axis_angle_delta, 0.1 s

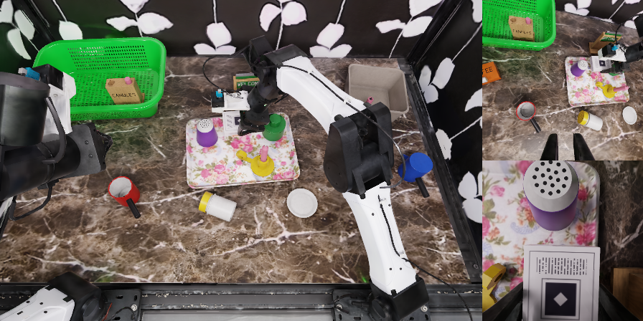R 452 -8 57, 0 43 -90, 99 11 5, 64. L 238 219 307, 64 -16 -75, 4 -97 24, 16. Camera -3 -2 719, 45 -1 -89, 0 -100 1

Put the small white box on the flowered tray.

right position: -1.0 0.0 -2.6; rotation: -0.25 0.96 -0.14 3.6; gripper: 5.3
left rotation: -0.70 -0.71 -0.06 0.1; gripper: 1.6
